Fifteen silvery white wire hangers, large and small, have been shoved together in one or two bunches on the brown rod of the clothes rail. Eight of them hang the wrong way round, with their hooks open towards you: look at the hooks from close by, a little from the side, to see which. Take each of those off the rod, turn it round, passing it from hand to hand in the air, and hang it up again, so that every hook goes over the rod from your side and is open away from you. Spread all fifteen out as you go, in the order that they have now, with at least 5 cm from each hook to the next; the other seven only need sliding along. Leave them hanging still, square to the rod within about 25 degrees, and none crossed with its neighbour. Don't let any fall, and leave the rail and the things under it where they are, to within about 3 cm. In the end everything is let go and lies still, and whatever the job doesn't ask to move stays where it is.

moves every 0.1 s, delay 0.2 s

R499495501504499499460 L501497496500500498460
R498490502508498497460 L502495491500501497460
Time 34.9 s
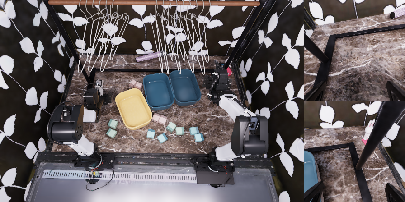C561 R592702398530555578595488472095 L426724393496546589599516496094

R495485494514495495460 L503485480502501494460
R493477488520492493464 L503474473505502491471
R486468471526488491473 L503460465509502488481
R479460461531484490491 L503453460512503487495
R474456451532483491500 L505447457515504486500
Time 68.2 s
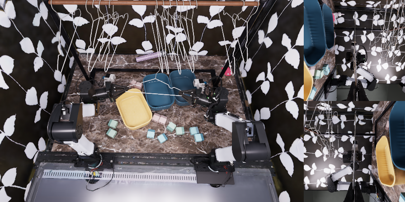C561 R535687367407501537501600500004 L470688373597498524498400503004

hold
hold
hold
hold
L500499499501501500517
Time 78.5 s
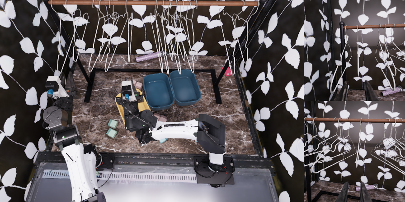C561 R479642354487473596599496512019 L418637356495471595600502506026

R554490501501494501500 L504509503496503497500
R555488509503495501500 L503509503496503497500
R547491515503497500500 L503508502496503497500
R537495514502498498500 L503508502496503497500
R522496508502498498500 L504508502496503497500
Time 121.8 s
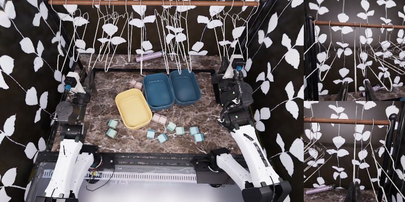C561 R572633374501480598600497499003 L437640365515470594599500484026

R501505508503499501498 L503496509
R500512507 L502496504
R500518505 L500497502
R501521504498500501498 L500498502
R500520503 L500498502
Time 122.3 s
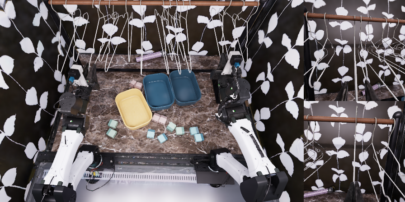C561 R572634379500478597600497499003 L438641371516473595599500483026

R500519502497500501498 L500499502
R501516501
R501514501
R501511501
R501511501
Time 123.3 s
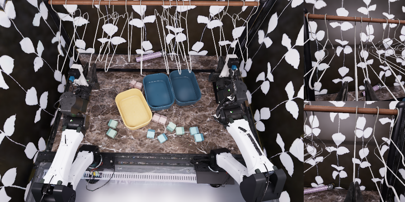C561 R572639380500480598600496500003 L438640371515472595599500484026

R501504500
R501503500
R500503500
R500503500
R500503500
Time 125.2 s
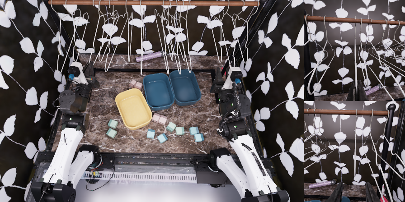C561 R573641364498478598600499501036 L438637373516473595599500483004

R490508466506484529500 L491496516489498489498
R487511475505481535500 L490503514487499487498
R486510486504477543500 L492514510485500485498
R483506491506472550500 L492517505486500484498
R482503502504469555500 L496526500485502481498
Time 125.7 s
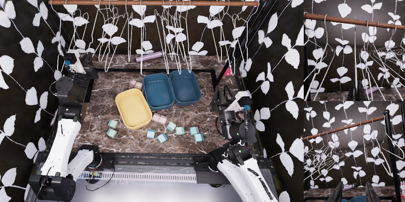C561 R568644346487467593594525522036 L437633379514480597598491484004

R480502508503466558500 L497532498483503479498
R475500519499463556500 L500537493483505477498
R472501526496461552500 L503539489484507476498
R471499532492460549500 L509544485484510474498
R469496534490457546500 L512549485483512473498
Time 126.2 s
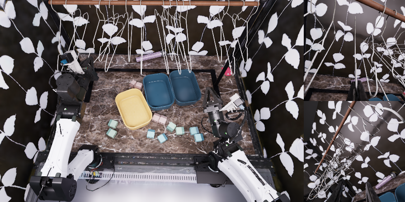C561 R560657354479463591551575542036 L436641379515495599593467485004

R467493537487455542500 L517551484483516473498
R464487540486453538500 L521550482484519474498
R461483540486451530500 L526546480486524476498
R459484538487450523500 L529542479488528479498
R458499535489449509500 L531536480491532481498
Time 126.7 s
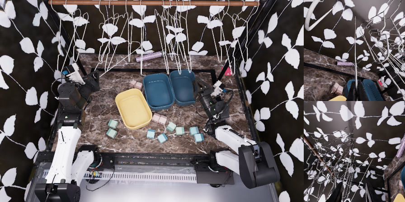C561 R552671378457477588490597521036 L441657373530508595576438481004

R456515533491448498500 L533530481494536482498
R457526528496448488500 L534528486494539481498
R460532524501450482500 L534530490492541480498
R464530519507456481500 L534530495488539479498
R469530516511463483500 L533525496487536478498
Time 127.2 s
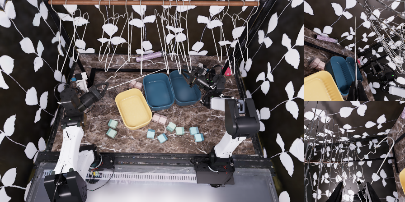C561 R539678399418487555478597490036 L450673369564510576549419469004

R475526511512472488500 L532517496485532478498
R480522510511478491500 L532514496484530479498
R483515505509485495500 L530512496484525483498
R487508504508490497500 L525510497484521486498
R492505502506494498500 L519503498488516490498
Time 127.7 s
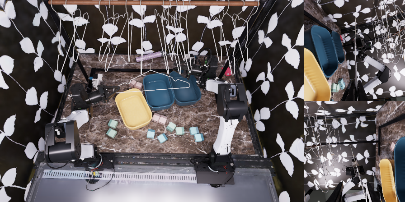C561 R530686409402499521498600494036 L461688373590504543512402483004

R495503502505496499500 L514500501491513492498
R496502502505497500500 L510500500494508495498
R496502502505498500500 L507503500495505497498
R496502503505498500500 L504501498497503499498
R496502503505498500500 L501501499497502499498
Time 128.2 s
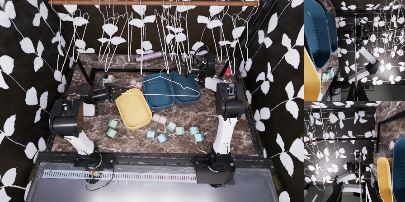C561 R528687409401500516500600496036 L467693374596498526499400498004

R496501502504498500500 L500502499
R497499500504499500500 L500503499
R499498500503499500500 L500503499
R500497500 L500503499
L500503500
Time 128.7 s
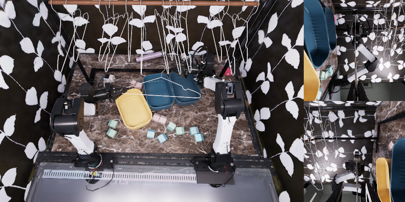C561 R527688410401500514500600498036 L468692374597498524498400499004

L500503500
L500502499
hold
hold
hold
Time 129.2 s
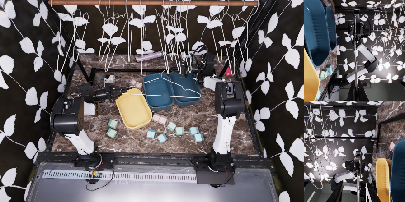C561 R527688410401500514500600500036 L468693374597498524498400501004

R498506501498501498500
R496512502497501496500
R489512503497502495500
R482509504498502495500
R472506504498502496500
R466504505499502497500
R469505504499501498500
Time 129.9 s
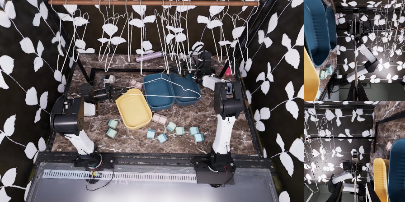C561 R524690410401503513503600500036 L468693374597498524498400502004

R475507504
R487507504497502499500
R495505505497503499500
R500503505498502500500
R500502505498502500500
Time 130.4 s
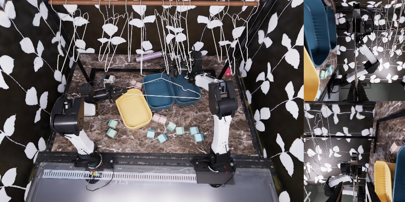C561 R513691410401505511505600501036 L468693374597498524498400502004

R500502504
R500502504498502500500
R500501503
R500500502
hold
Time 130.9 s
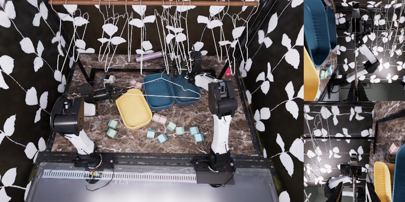C561 R513691411401505512505600499036 L468693374597498524498400502004

hold
R500499500500500500464
R500500500500500500464
R500500500500500500485
hold
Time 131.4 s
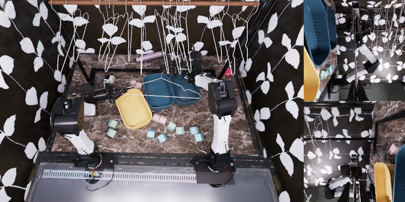C561 R513691411401505513505600499009 L468693374597498524498400502004

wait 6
L500500500501500500533
L500500499501501500533
L495501497500501501523
L489501494
R500499501 L476502492500497501500
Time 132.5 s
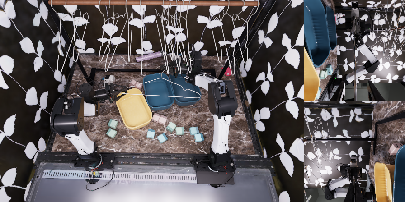C561 R513691411401505514505600499004 L468693374597498524498400501035

R501499502501501500497 L464504492501493502500
R504497507502508500497 L464504495508488504500
R508494511504514500497 L471502497516486507500
R520492514505528501497 L482503500526484512500
R531487514505539502497 L487506505533481516500
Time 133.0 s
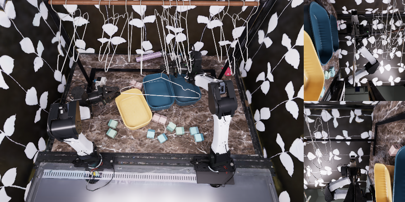C561 R513692412401505516505600499004 L458692371595499532500400496036

R543475509508550502497 L495506509541479522500
R553461508512557502497 L499506511546477527500
R556458503513559502497 L505502512549477532500
R555463500513558502497 L510501511550478536500
R550471494511555502497 L511499512549478539500
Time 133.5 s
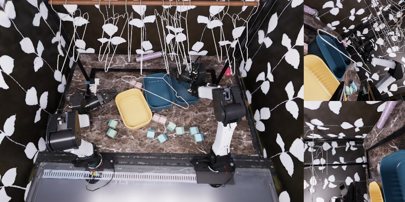C561 R525696413422510561509600495004 L456693370586498551526415454036

R550476491509554502497 L511500512548478540500
R550477487508553502497 L510500511546478542500
R550475484509553502497 L509500509544478544500
R548476480508552503497 L508498507543478546500
R546479476507551504497 L507497505541478548500
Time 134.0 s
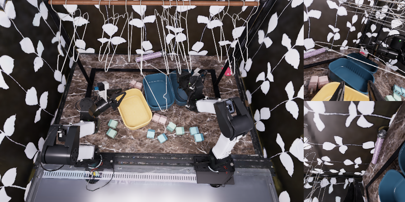C561 R538692409472507596512599497004 L465689370576495565563476426036

R541482475506549505497 L506500504538478549500
R536483474506546506497 L505502503536478550500
R527485479505539507497 L505504501534479552500
R518488484505532509497 L505503500532479553500
R512492489504522508497 L507502499530482553500
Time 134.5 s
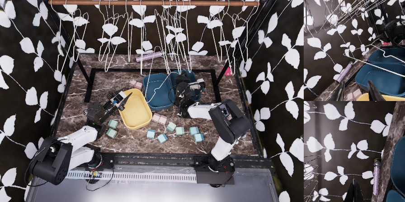C561 R546689401524502597511599496004 L473683367565492575568551447036

R508496492502514507497 L508500499529483552500
R505498494501508504497 L509499501524486548500
R502498497501503503497 L511496502521489543500
R500499498 L510496505515491535500
L510497506511493529500
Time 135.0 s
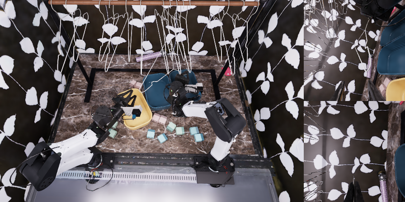C561 R548686398544500590503600498004 L479683362558496581528595484036

R500499498 L508498506506495520500
R500499498 L508499506503497513500
R500499498 L505500506501498507500
L504500505500499504500
L503499504
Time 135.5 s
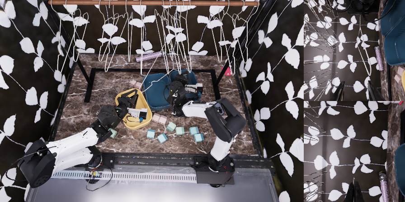C561 R548686398545500589502600499004 L483681362555501584501600499036

L504498504
L504497504
L504497504
L503497503
L502498502
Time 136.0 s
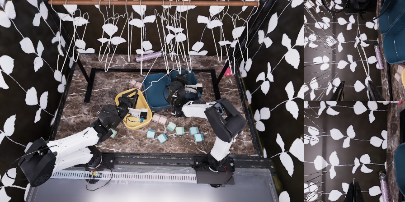C561 R548686398545500589502600499004 L483681363554502584498600499036

hold
hold
hold
hold
hold
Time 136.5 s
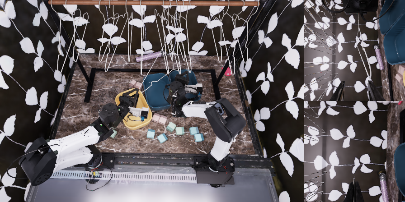C561 R548686398545500589502600499004 L484681363554502584498600499036

hold
hold
hold
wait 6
L501498501502500496500
L502497503505500493500
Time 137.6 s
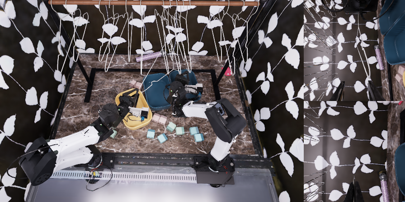C561 R548686398545500589502600499004 L484681364554502584498600498036

L505503507505500492500
L507510510504500493500
L510513514502500496500
L512509518501500498500
L510501517
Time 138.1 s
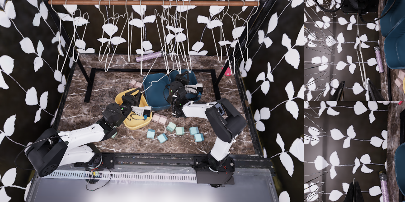C561 R548686398545500589502600499004 L487685367554500584501600499036

L509493516503500497500
L504490510503499497500
L500492505503500498500
L498494502502500498500
L497496501
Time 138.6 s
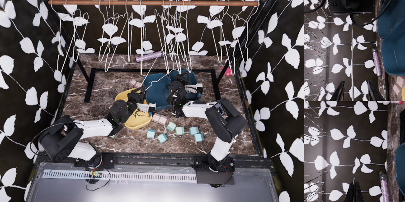C561 R548686398545500589502600499004 L492688372554502584501600497036

L497496501
L497496501
L498496501
L499498500
hold
hold
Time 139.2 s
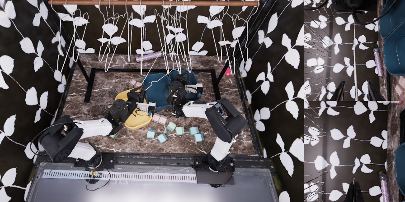C561 R548686398545500589502600499004 L492687373554500584502600498036

hold
L499502499
L499503499
L499503499
L499503499
L499503499
L499503499
L500503500500500501464
L500502500500500500464
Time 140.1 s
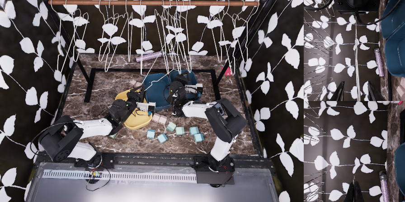C561 R548686398545500589502600499004 L492686373554499584503600499036

L500501500500500500485
hold
hold
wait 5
R500500500500501500522
R501500500500501500522
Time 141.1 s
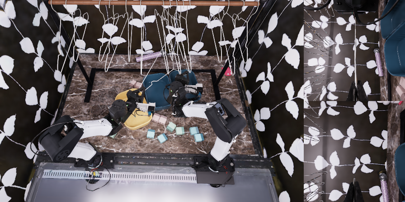C561 R548686398545500589502600499004 L491687373554499584503600499004

R500500494500502500516
R498500489 L500498500499499499498
R492500476499501499500 L497499500496499494498
R488499466499500498500 L495501499492498490498
R485494461497497492500 L488504497486496480498
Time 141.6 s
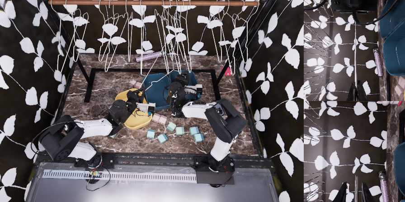C561 R547686396545500589502600499024 L491688373554500584503600498004

R484489461495495485500 L481507496480494472498
R486482461493492475500 L472508493473490461498
R487477461492490467500 L466509492469487453498
R489471461493487459500 L461510490467484448498
R490467462494486453500 L458514489466482446498
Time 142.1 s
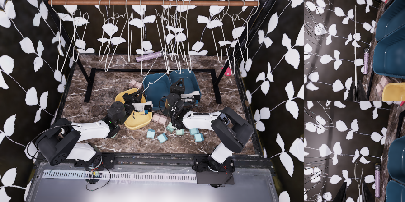C561 R539682380536498593516599495024 L486691371550505586529593477004

R491464464497485449500 L457514488468481445498
R490462466499485446500 L457514488469480445498
R490462469502486443500 L459512488472479447498
R490462471504486442500 L460510488475479449498
R492462475507489441500 L463506489478480453498
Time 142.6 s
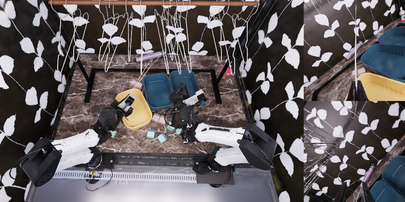C561 R537666364516489598562578498024 L471693366537511592582543462004

R493461478509491442500 L463504489480481456498
R493464486510494447500 L464496490484482461498
R493466492511496452500 L466487491488483464498
R494467500510498461500 L468472493495485471498
R497467504510500469500 L470461493500488478498
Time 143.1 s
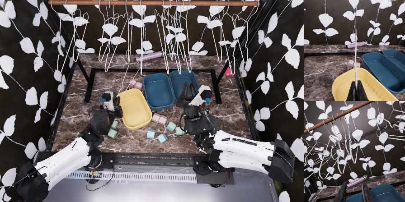C561 R539648354497477597594531511024 L457692362523516596596483480004

R498474507507501478500 L470451493506490488498
R498481508505501485500 L471445492509493497498
R496488506503500491500 L474440491512495506498
R496492504502499496500 L477436491514496513498
R494494502501498498500 L483438491514497518498
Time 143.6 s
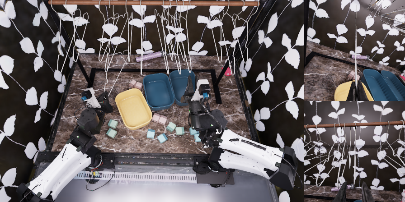C561 R541639355492471595600501509024 L445675360510507599592461494004

R494494502 L486440491514498521498
R495494502 L487442492513497523498
R495494502 L488443493513497525498
R496495502 L491448495511497523498
R496498501 L493454497509497521498
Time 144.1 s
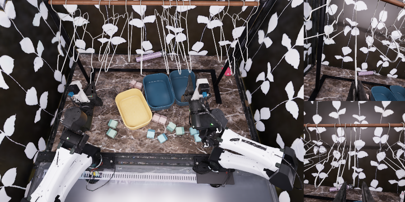C561 R540638355491470595600499509024 L436653358502491600598478496004

R497500501 L496463498507498516498
L497469498506498511498
L499478497505499507498
L500482496505500504498
L500484495505500503498
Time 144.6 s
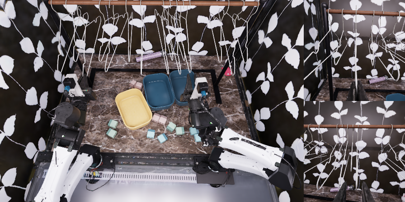C561 R539637356490470595599498510024 L433642359499485599600497500004

L500484495505500502498
L500484495505500502498
L500484495505500502498
L500485495504501501498
L500488496503501501498
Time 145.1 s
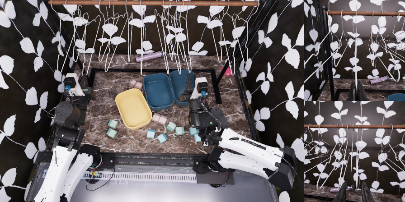C561 R539637356490470595599498510024 L433642359499484599600499501004

L500494498
hold
L501502500
L500502500
L500502500
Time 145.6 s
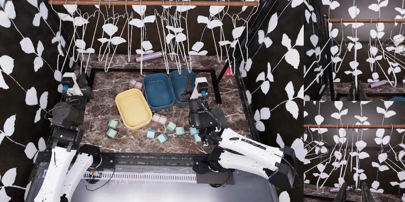C561 R539637356490470595599498510024 L433638358500480598600500500004

L500503500
L500502500
L500502500
L500502500
L500502500
L500502500
R500499502501499501500 L500498504501500499498
R499498505502498502500 L500493509503500499498
R497499514 L500491516503500499498
R495499521501498502500 L500489522504500499498
R494500527501499501500 L499491524505500498498
R493500528500499501500 L499491521506500498498
R494500523500500500500 L499495517506500498498
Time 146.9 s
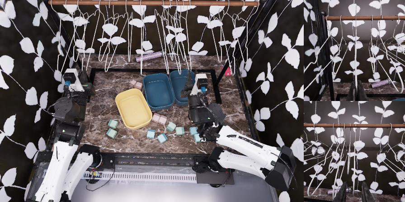C561 R540637361493470595600498507024 L433638363500482598600501501004

R495499517500500500500 L500501515506501498498
R497498509 L500508512504501498498
R498498503 L500514510
R498498500 L501513506501501498498
R498499500 L500511503
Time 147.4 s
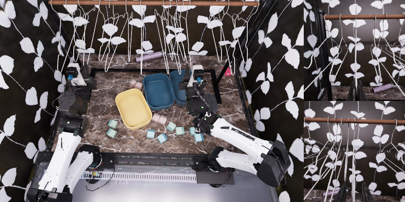C561 R540638370495471596600497504024 L432640370499479598600501502004

R498499500 L500510502
R498499500 L500511502500500498498
R498499500 L500508501
L500504500
L500504500
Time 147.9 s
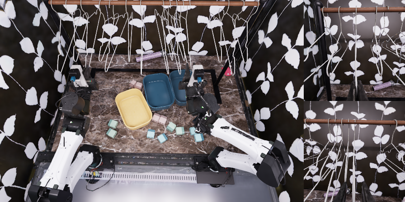C561 R539638370494471595600498505024 L433644371499480598600501502004

L500505501
L499505501
L499505501
L499503501
L500503501
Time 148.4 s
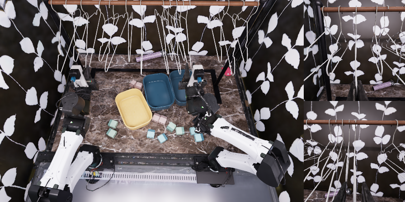C561 R539638370494470595600498506024 L433644371499480598600500501004

L500502501
hold
hold
hold
hold
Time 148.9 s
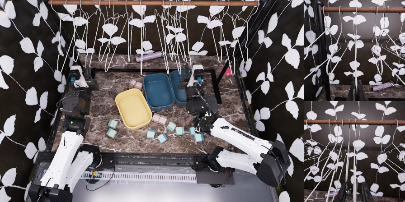C561 R539638370494470595600498506024 L432644371498479598600499501004

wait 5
R500500500500500500476 L499502500500500501534
R500500500499501500476 L499502500499500501534
R500500500500500500491 L500504496499500501523
R500499500 L501504493
R500496500501500499500 L501507483
R501494500502499498500 L501508473
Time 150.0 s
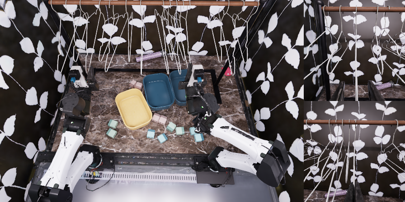C561 R539638370494470595600498506003 L432645371498479598600499502036

R503489505501498499497 L504508467499503500500
R505484510501497500497 L506511467499505499500
R507482514499495503497 L508516474498508495500
R506484517498494506497 L511524481495512491500
R504493518496493509497 L513526487494516487500
